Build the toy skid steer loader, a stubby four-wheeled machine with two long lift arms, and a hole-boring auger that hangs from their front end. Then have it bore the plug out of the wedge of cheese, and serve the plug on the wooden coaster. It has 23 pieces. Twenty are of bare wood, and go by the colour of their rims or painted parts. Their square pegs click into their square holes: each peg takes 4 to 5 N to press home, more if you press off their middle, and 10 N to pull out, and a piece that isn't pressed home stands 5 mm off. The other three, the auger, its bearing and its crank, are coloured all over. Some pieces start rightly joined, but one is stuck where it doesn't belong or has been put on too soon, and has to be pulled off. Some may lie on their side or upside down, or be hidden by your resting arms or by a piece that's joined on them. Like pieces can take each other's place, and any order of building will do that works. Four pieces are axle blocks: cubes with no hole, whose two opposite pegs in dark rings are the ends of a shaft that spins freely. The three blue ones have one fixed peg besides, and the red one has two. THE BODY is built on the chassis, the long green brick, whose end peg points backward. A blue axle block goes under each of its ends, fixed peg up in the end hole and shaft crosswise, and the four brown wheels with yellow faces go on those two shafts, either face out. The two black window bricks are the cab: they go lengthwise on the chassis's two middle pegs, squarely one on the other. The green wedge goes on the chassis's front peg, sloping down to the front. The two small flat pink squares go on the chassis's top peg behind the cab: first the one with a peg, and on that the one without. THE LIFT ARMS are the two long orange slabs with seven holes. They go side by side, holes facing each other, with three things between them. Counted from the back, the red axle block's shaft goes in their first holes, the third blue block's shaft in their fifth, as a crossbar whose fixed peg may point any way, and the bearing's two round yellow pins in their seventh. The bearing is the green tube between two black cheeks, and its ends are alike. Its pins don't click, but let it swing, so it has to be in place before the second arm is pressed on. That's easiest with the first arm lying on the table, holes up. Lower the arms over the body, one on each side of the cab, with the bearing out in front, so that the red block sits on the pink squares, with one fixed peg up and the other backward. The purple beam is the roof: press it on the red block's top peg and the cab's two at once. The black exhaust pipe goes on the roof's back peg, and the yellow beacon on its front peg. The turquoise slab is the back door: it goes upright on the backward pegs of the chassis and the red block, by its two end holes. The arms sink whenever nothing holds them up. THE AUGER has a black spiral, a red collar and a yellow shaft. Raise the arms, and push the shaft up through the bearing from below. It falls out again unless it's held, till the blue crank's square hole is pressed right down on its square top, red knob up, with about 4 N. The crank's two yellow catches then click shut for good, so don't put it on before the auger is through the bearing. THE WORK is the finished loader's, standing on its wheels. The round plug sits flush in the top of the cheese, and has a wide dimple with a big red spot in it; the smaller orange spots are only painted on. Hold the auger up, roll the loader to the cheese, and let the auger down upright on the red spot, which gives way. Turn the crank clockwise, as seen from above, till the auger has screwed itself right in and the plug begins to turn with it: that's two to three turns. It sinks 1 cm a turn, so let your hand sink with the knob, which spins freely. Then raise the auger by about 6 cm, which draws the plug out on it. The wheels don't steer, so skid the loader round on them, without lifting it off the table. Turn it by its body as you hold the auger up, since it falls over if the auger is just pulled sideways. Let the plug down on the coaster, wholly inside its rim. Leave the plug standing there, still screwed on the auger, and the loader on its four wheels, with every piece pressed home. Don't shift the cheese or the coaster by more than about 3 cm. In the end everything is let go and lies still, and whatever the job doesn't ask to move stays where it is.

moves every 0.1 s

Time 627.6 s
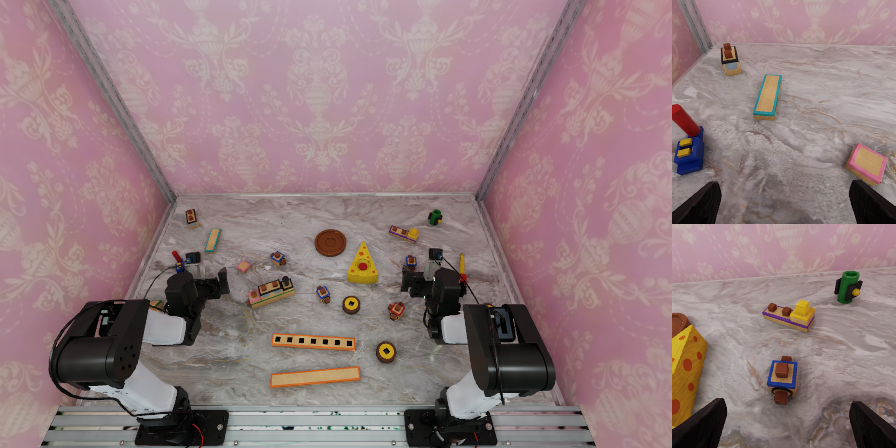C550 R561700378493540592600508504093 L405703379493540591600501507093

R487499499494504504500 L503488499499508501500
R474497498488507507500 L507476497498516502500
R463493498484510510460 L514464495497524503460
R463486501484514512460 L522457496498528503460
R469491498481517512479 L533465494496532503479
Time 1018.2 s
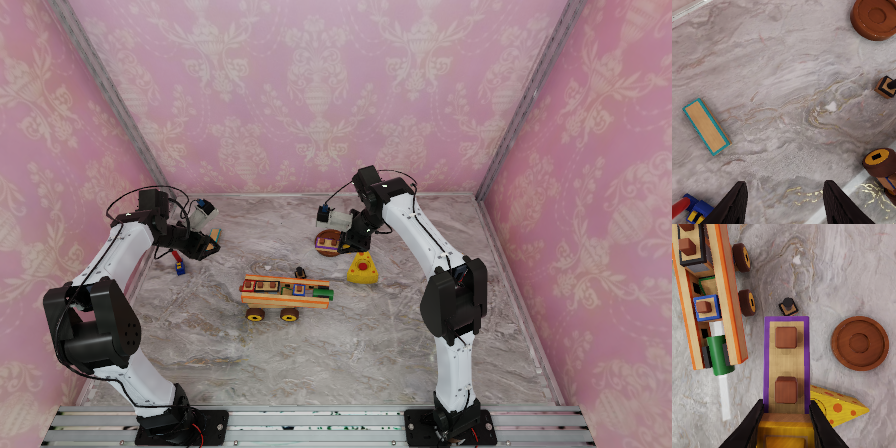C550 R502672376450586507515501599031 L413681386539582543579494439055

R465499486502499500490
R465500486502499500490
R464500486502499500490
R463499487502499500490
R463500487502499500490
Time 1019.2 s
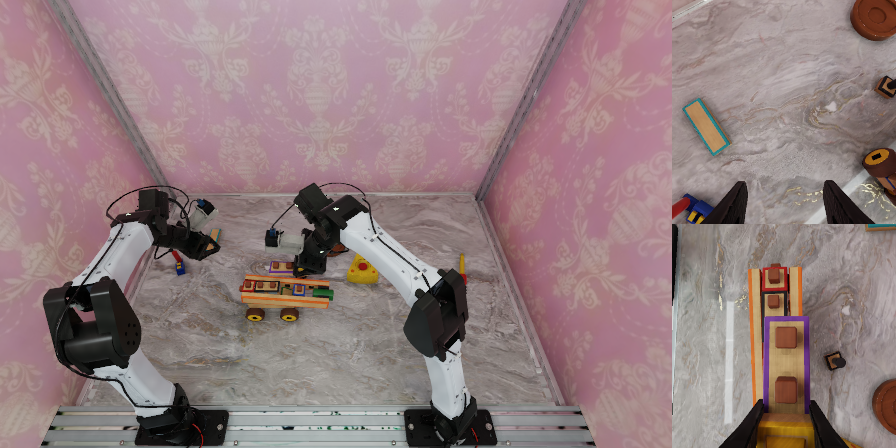C550 R474668356449586501503501600031 L413681386539582543579494439055

R473512503501501500490
R472515502
R475515504
R477514504501501500490
R479513507502501500490
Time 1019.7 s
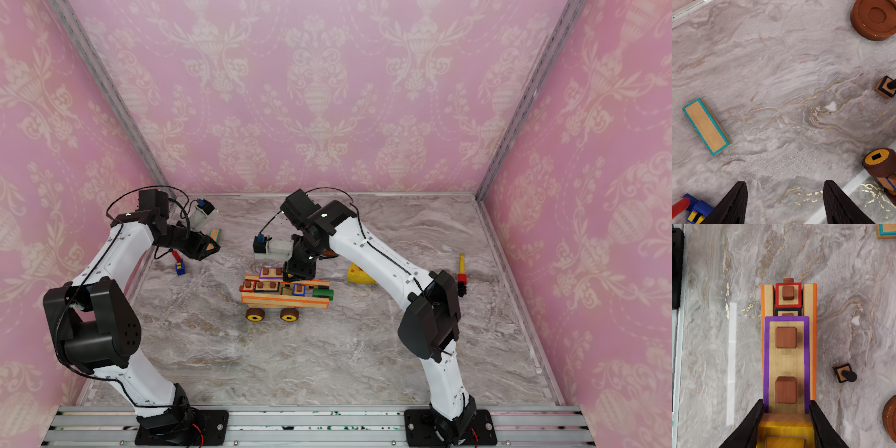C550 R469669353450586500502502600031 L413681386539582543579494439055

R479513508
R479514507
R482513507501501500490
R482513508
R482513508502500500490
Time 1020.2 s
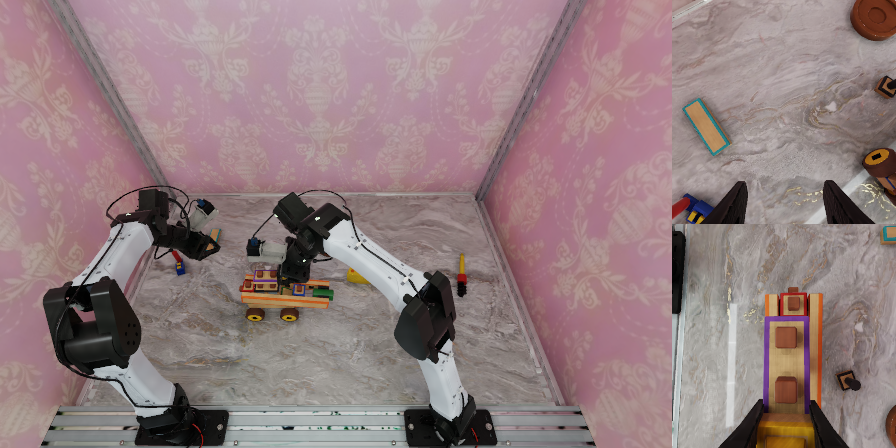C550 R466670352450586500501501600031 L413681386539582543579494439055

R482514507
R483514507
R485513508
R487511510
R488511511
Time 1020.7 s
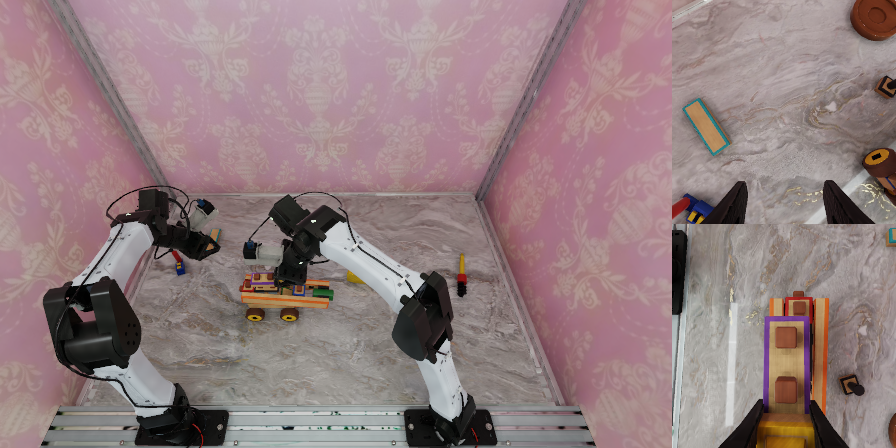C550 R464670350450587499500501600031 L413681386539582543579494439055

R488511511
R488511511
R489511509
R493507506
R497501503
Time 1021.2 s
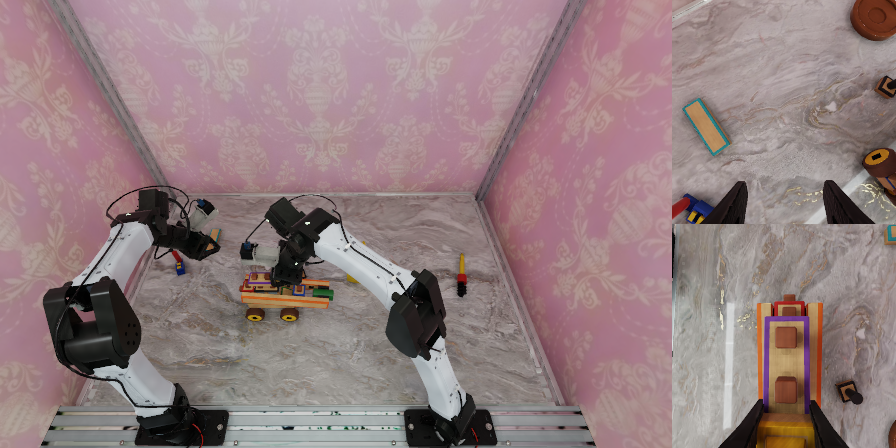C550 R461674353451587500501500600031 L413681386539582543579494439055

R499497502
R500496500
R501498500
R501498499
R501498499
R501498499
R501498499
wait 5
R496501499
R491502499
R488504499
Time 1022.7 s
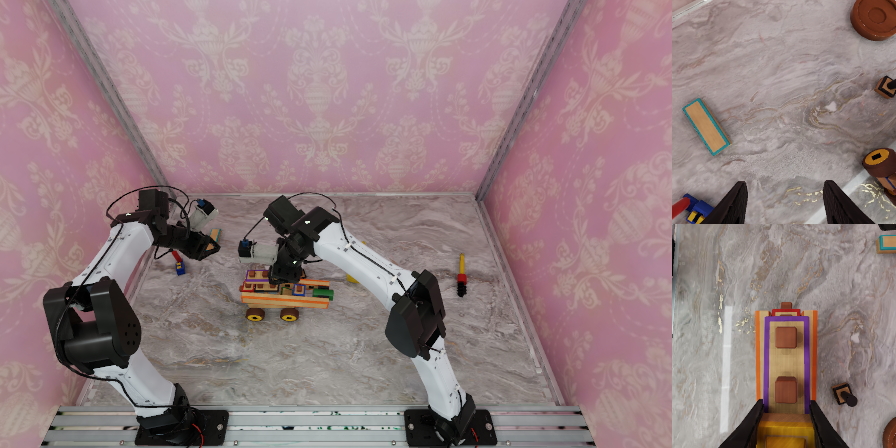C550 R460671353449586502501498600031 L413681386539582543579494439055

R488509499
R490517500497500497490
R493519501497501496490
R495519501497501496490
R496518500498501497490
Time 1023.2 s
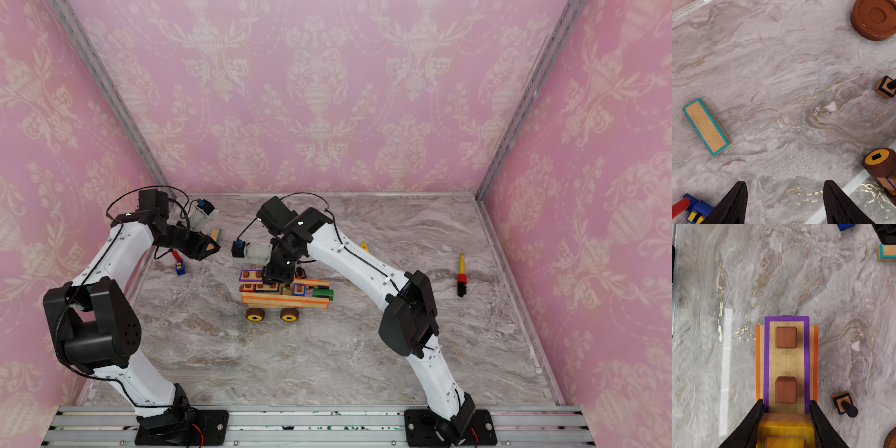C550 R456672353449586502501499600031 L413681386539582543579494439055

R496516499498500497490
R496516500
R497517501
R497515501
R498514501
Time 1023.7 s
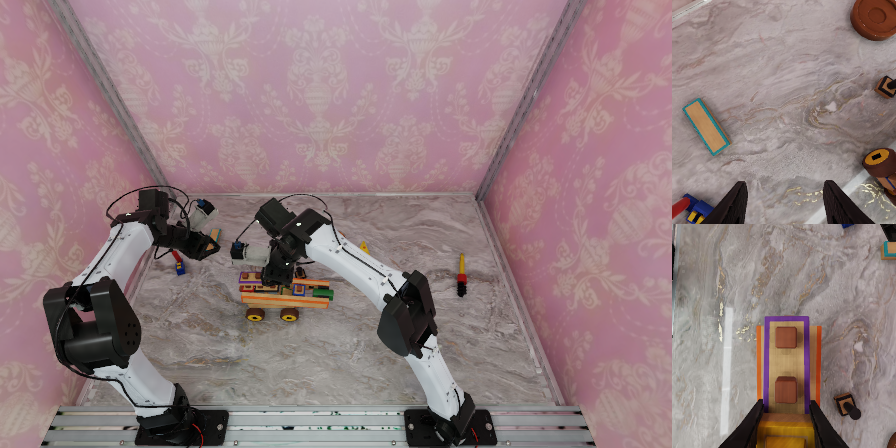C550 R456673353449586501501499600031 L413681386539582543579494439055

R498513501
R498513501
R498512501
R498509501
R499504501
hold
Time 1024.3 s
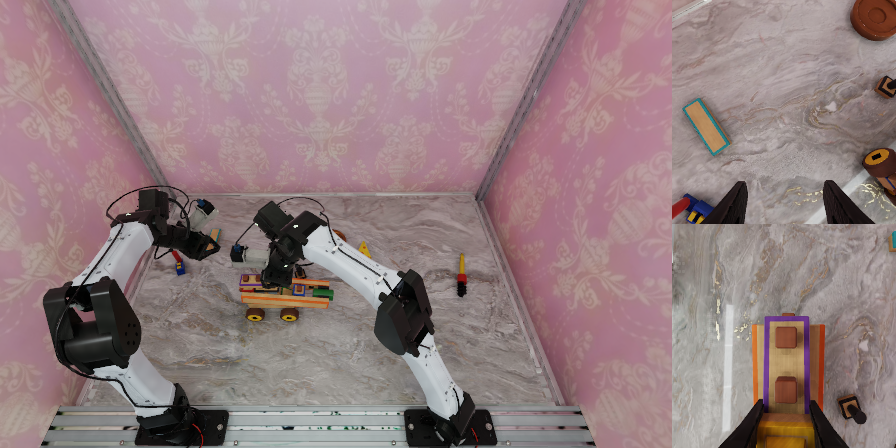C550 R455677353451587500501500600031 L413681386539582543579494439055

hold
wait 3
R501501499
R501502499
R501503498
R501503498
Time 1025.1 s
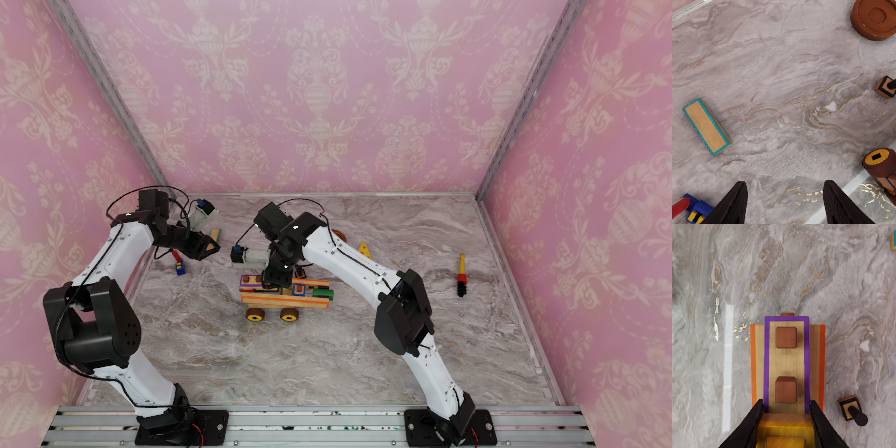C550 R455678353451587500501500600031 L413681386539582543579494439055

hold
R501499499
R502500499
R502501499
R503502499
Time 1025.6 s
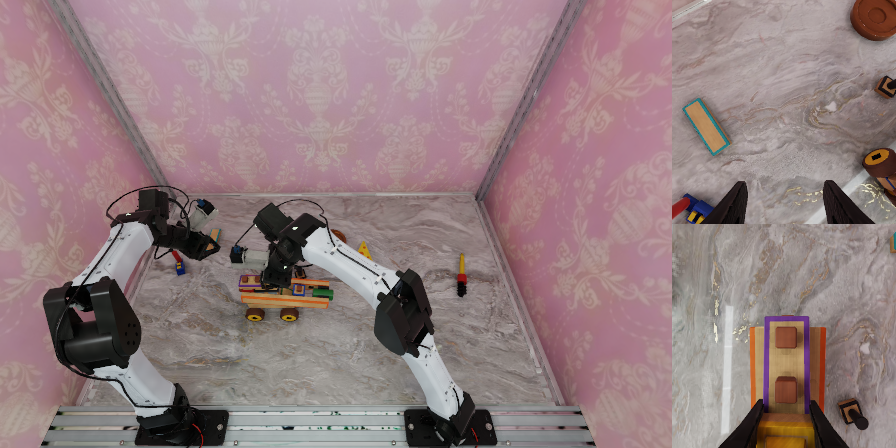C550 R455678353450587500501500600031 L413681386539582543579494439055

R503503499
R504504499
R504505499
R504505499
R504506499
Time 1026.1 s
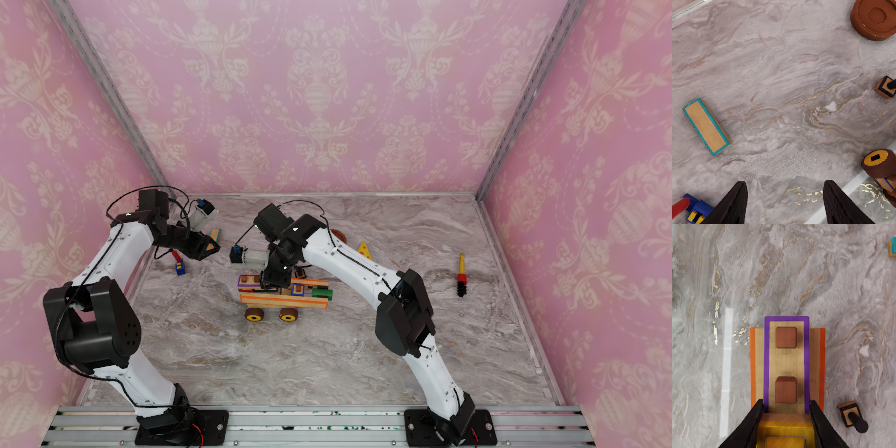C550 R454678353449586501501500600031 L413681386539582543579494439055

R505506499
R506506499
R507506498
R507506498499501497490
R508506498499501497490
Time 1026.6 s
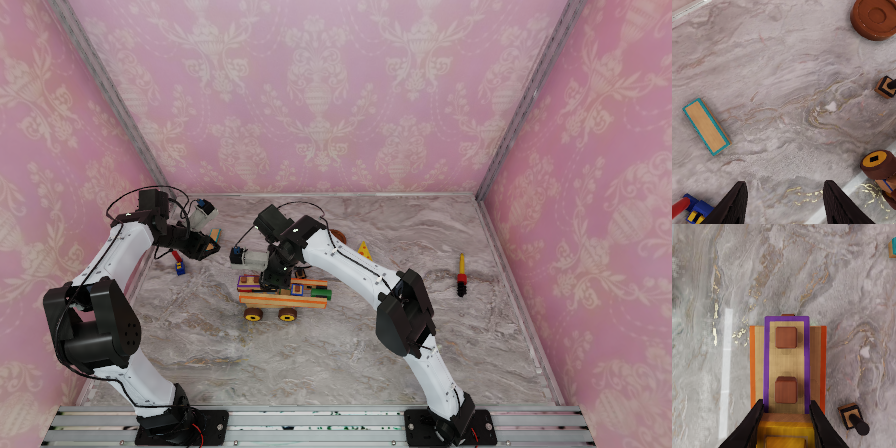C550 R454679353449586501501500600031 L413681386539582543579494439055

R506503499
R504499500
R504500499
R504500499
R503500499
R503500498
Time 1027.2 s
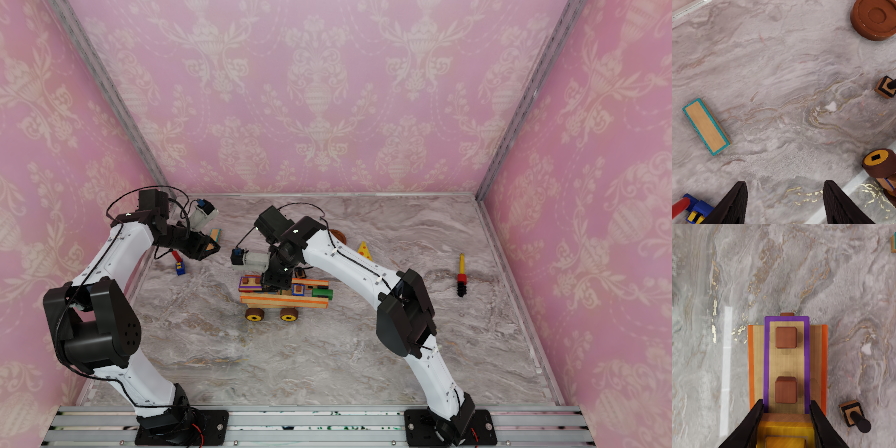C550 R455680353450587501501500600031 L413681386539582543579494439055

R502500498
hold
hold
hold
R500499499500500500514
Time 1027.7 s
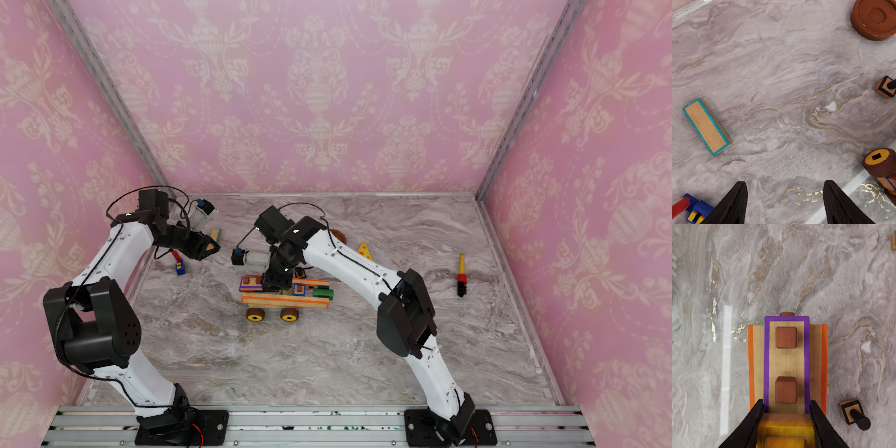C550 R455680353450587501501500600032 L413681386539582543579494439055

R501499500
R500498500500500501521
R495492504502500504511
R492489505503500505506
R491488505504499506500
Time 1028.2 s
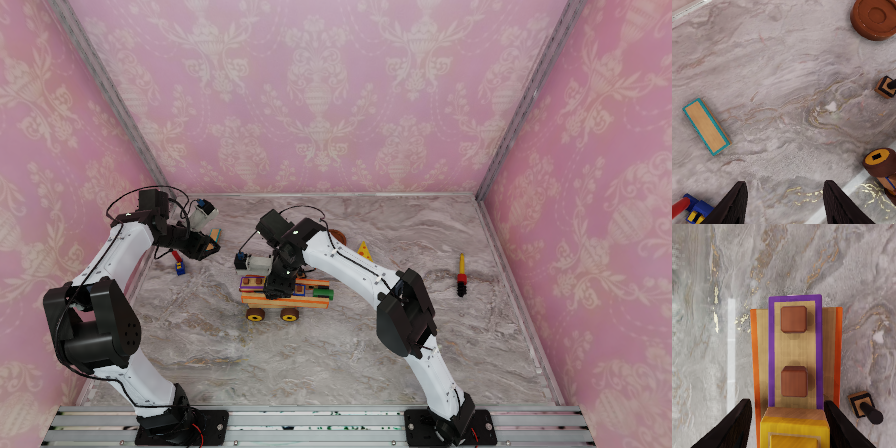C550 R458682351455589498502503600054 L413681386539582543579494439055

R491488505504499506500
R491488506504499506500
R492488505503500505500
R494490503502500504500
R495491501502499503500
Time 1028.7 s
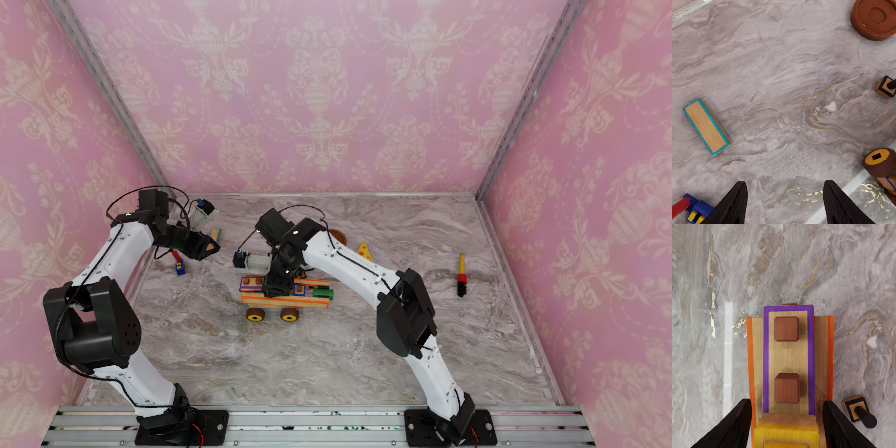C550 R456682353452588500502500600054 L413681386539582543579494439055

R496491501501500503500
R501481501
R506471501
R510464499
R515465496
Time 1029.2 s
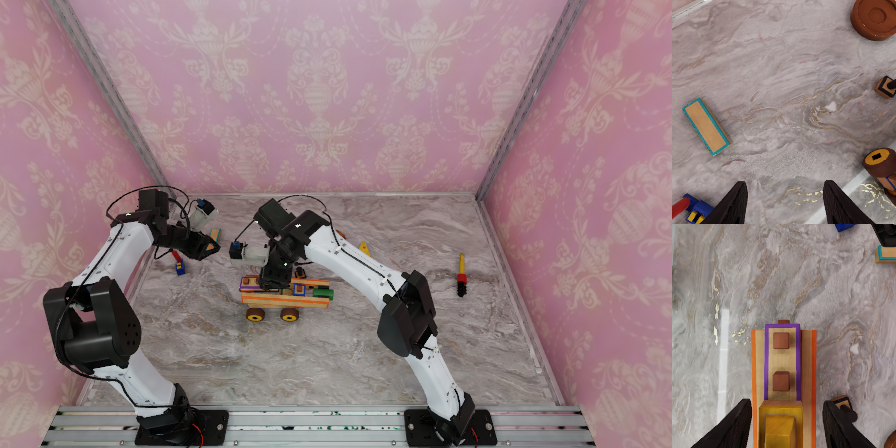C550 R455672354448585504502497600054 L413681386539582543579494439055

R519469495497499497500
R521473494496499496500
R517489493495499495500
R512510494493499493500
R515525494492499495500
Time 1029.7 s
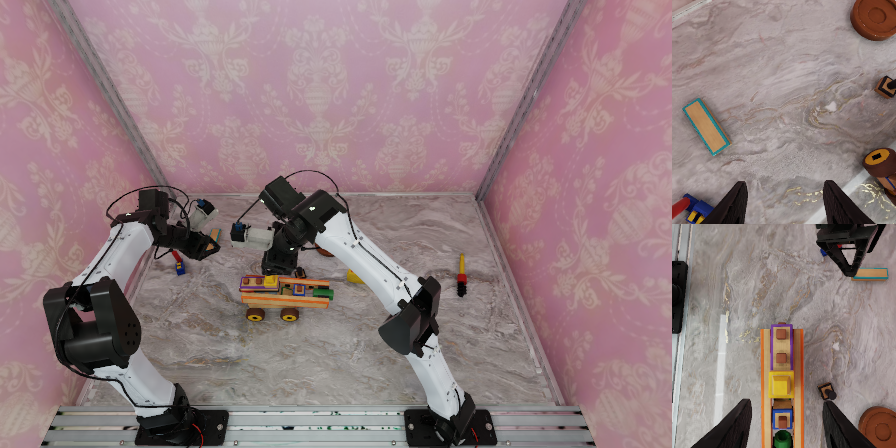C550 R459657353445584506502494600054 L413681386539582543579494439055

R518524497493498500500
R523522499495498506538 L506489495496499503500
R522507503499499514538 L511478490493498506500
R520501504502498520520 L520472483490498508460
R518502504503497523500 L525472476489497510460
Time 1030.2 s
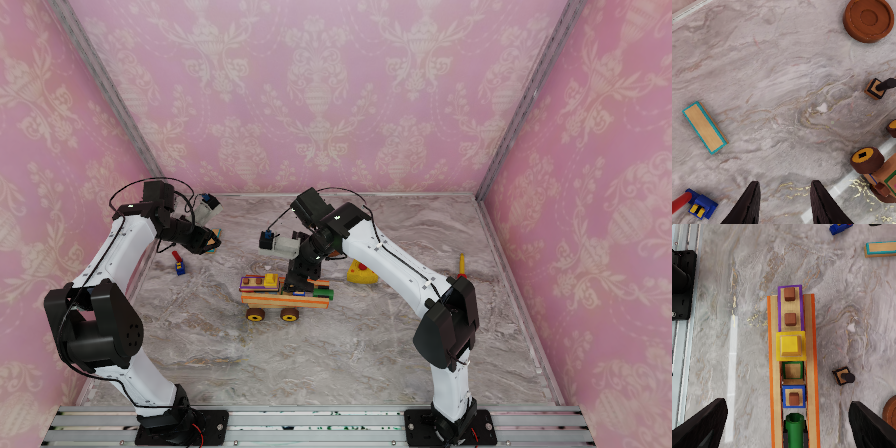C550 R472664351440580502504501600091 L418675385536585539579495439027

R519510505503496524500 L526481468486496510463
R520516505502496525500 L525484463485494511483
R520518505502496526500 L524483463487494512500
R520517504502495528500 L524483463488493512500
R519515503503495529500 L524485463489493512500
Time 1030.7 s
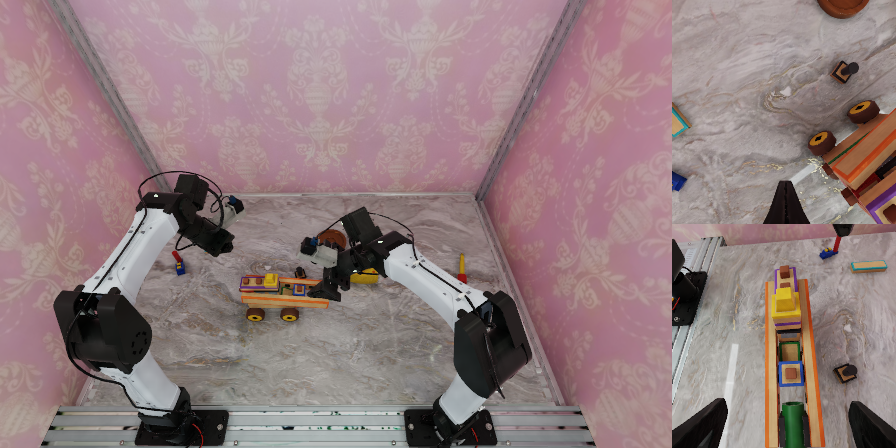C550 R485672352420560503506503600091 L432672374526594524580493440000

R520515502504494529500 L523487464489493512500
R519515501504494528500 L522489464489493513500
R519515500504494528500 L521490464489493513500
R516512499503495525500 L519495467489493512500
R512509498503495521500 L515500470489493512500
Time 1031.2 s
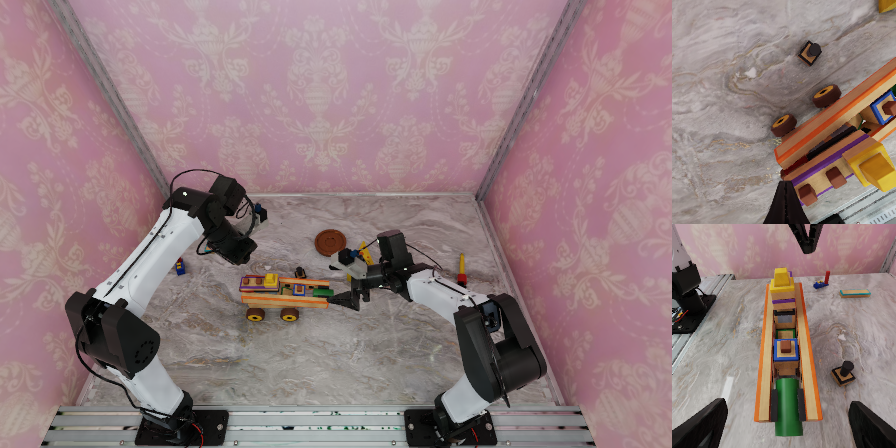C550 R495679353406534504505500600091 L445668362515598514582495443000

R508508499502495517500 L510504475489493511500
R504509499500495511500 L503504483492494509500
R504515498497496509500 L500504486493495509500
R505519497495497507500 L500503488495495508500
R506523496494498506500 L502504489495497508500
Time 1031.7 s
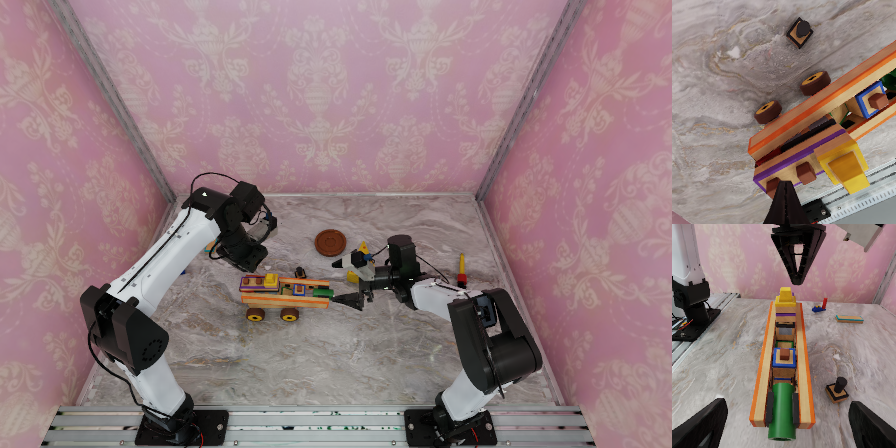C550 R497679353402519503502494600091 L449670357508599506584496447000

R506523496493498505500 L503504489495498507500
R504519497494498504500 L500502492496498506500
R504519497494499504500 L498502493497498506500
R504522497493499504500 L498501492497498506500
R504525497493499504500 L500502492497498506500
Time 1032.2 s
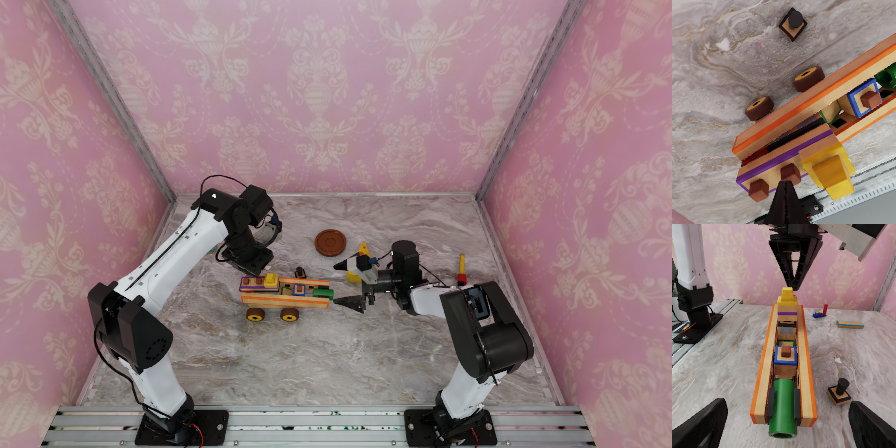C550 R498681353401513502501494600091 L451671355506600503585496448000

R503523497493499503500 L499502492497499506500
R503519497494499502500 L498501494497499506500
R503515497494500501500 L496500495498499505500
R503516497493500500500 L495500496498499505500
R503519497492500499500 L495500496498500505500
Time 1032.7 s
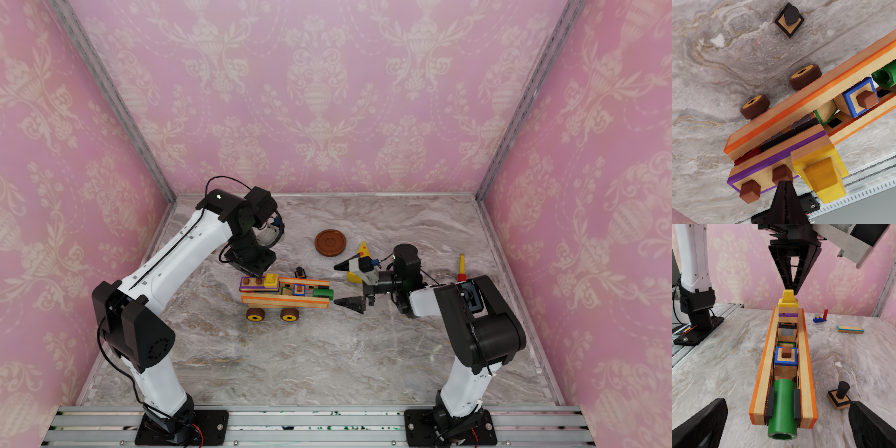C550 R498681353400509501500493600092 L452672354505600501586496449000

R503520497491500498500 L495500496498500505500
R503518498492500498500 L495500496499500505500
R502511498495500499500 L496500496499500504500
R501506499497500499500 L497500497
R500503499 L498500499
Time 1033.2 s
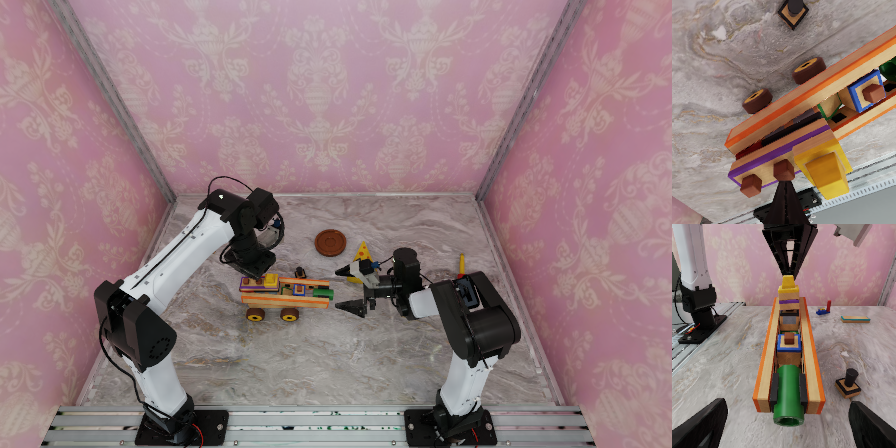C550 R499686352401510500500500600092 L451672353501600500586499449000

hold
hold
hold
hold
hold
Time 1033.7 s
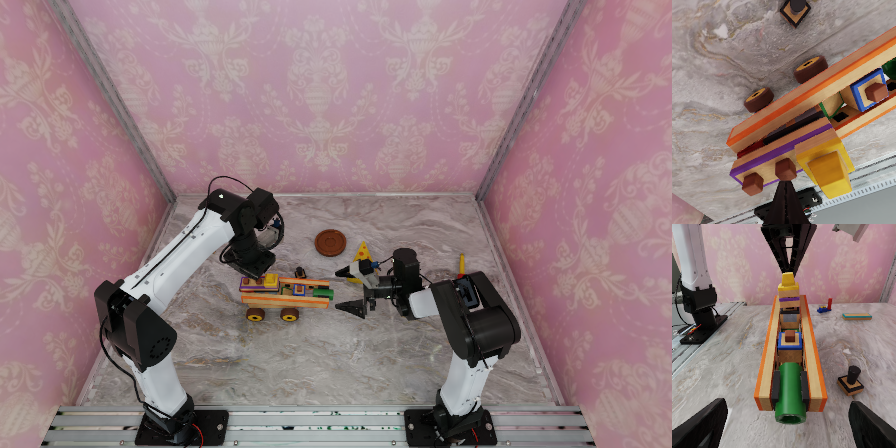C550 R499686352401511500500502600092 L451672353501600500586499449000

hold
R499498501
R499498501 L500502500
R499498501 L501505501
R499498501 L501507500
R499498501 L501509500
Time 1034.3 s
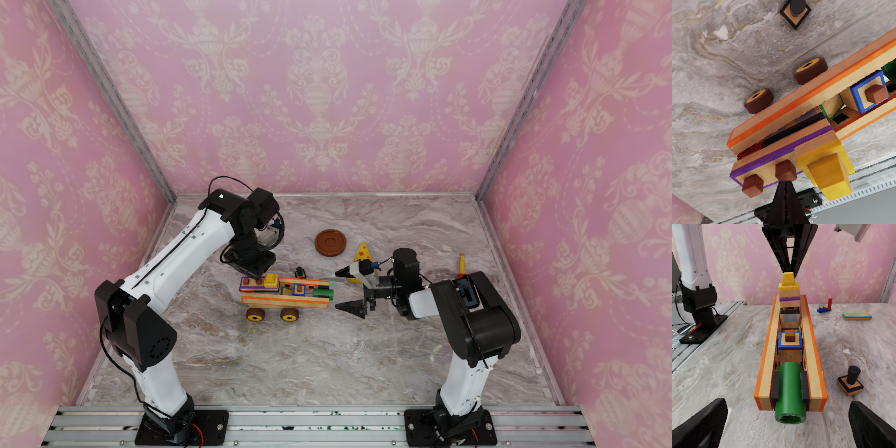C550 R499686352401511500500501600092 L451672353501600500586499449000

L499515499498500501500
L499519497496500502500
L499522497494500503500
R500498501 L498526494492500504500
L497530493490500505500
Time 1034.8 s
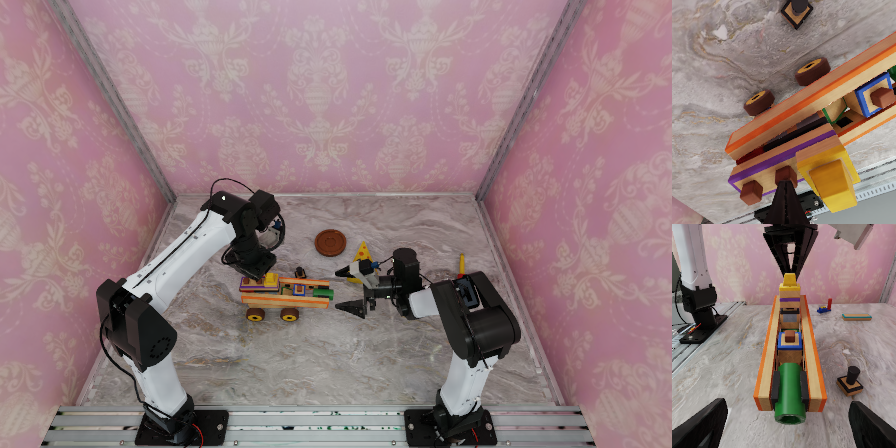C550 R499686352401511500500501600092 L451674353500600500586500449000

L497535493488500506500
L497537492487500506500
L497538491487500507500
L496535492488500506500
L496535492488500506500
L498522494493500503500
L499509496498500501500
L499504497499500500500
L499500498500500499500
L500498498
L500496498501500499500
L500495498
L500495498
L500495498
L500495498
L500495498
L500496498
L500496498
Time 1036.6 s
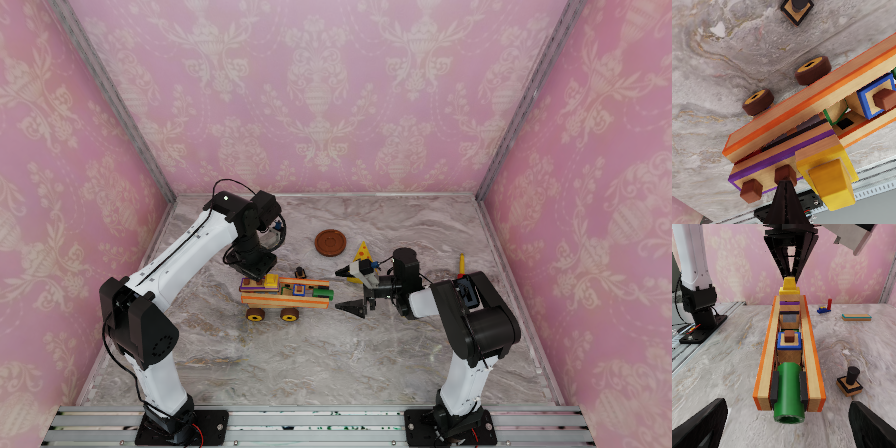C550 R499686352401511500500501600092 L451675353500600498586499449000

L500496499
L500496499
L500496499
L500497499
hold
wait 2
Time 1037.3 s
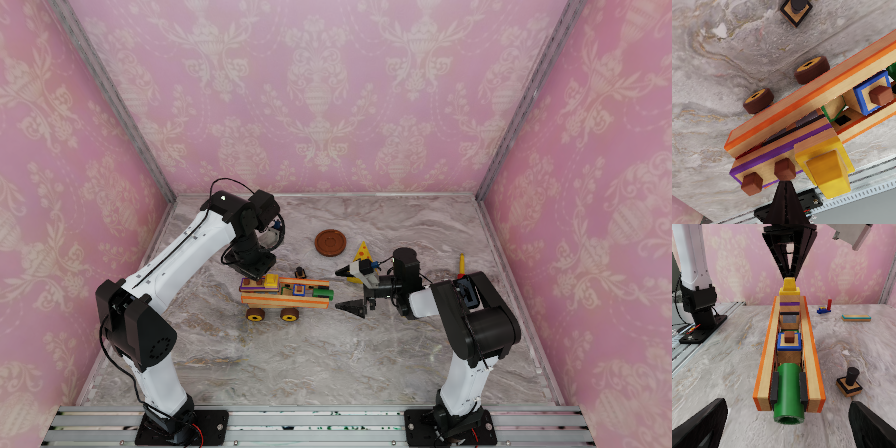C550 R499686352401511500500500600092 L451673353500600500586500449000

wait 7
R500501500 L500494500
R500502500 L500487500
L491484510502498499500
R500502500 L481486519504496499500
R500503500 L471495526504494500540
R500503500 L465499531504494500540
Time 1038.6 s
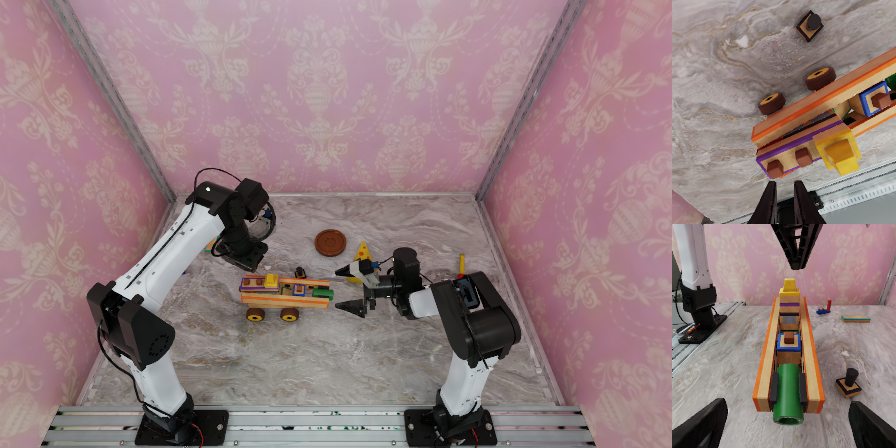C550 R499686353401510500500499600092 L446667357503600505589500454026

R500503500 L467501534505495499527
R500503500 L470503538507496499500
R500503500 L471506540507496499500
R500503500 L471509542508497499500
R500503500 L471510543508496499500
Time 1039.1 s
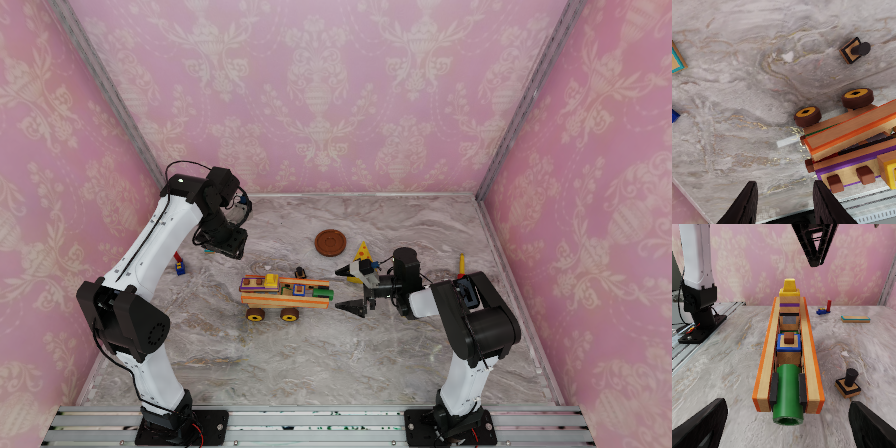C550 R499686353401510500500499600092 L433667368504599512593501463041

R500503500 L471510543509496499500
R500503500 L471512544509496498500
R500503500 L471513545509496498500
R500503500 L471514545510496498500
R500502500 L472515545510497498500
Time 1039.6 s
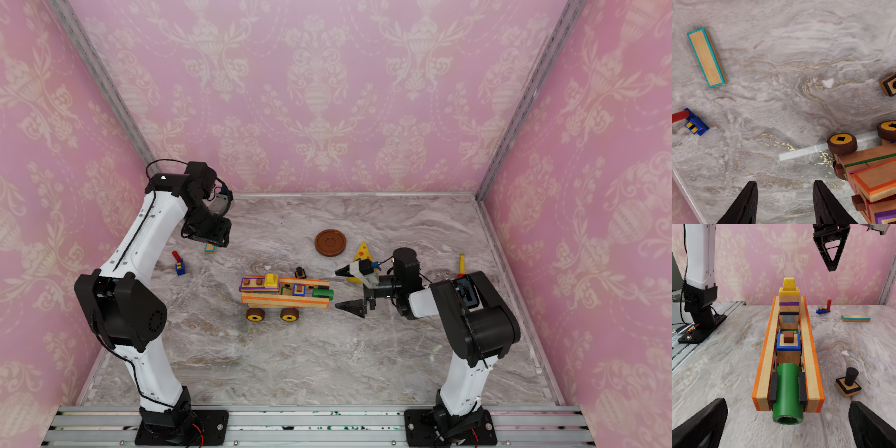C550 R499686353401510501500500600092 L421671381503598520596503471041

L473516545510497497500
L473519544510497497500
L473523544510496497500
L474524544510496497500
L475528542510496497500
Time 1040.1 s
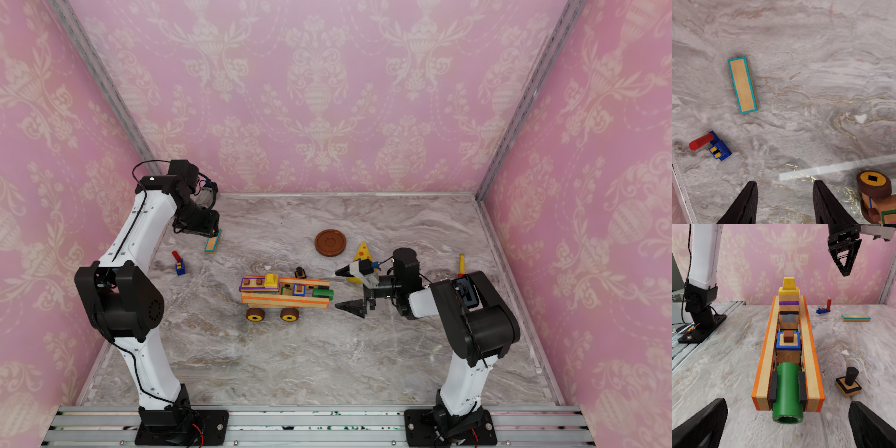C550 R499686353401511501501500600092 L410676393503595531598504480041

L475533540509496497500
L476537538509496497500
L477537538510496497500
L479539537510495497500
L480540536511495497500
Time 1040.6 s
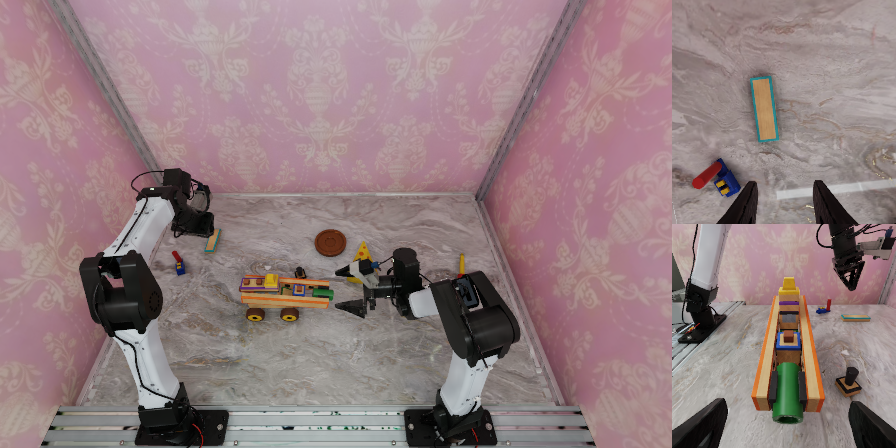C550 R499686353401511501501500600092 L402688403502593537599503487041

L483540533511495497500
L486538529510495497500
L488532526510496497500
L492522522509497497500
L493519519508497498500
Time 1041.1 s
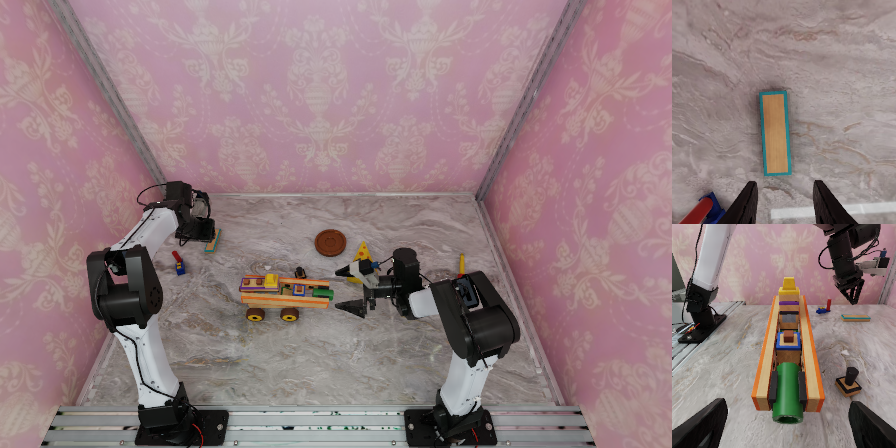C550 R499686353401511501501500600092 L398698408502590544600502492041

L494518517507497498500
L494521514506498498500
L494522512505498498500
L494520510504498498500
L494518511504498498500
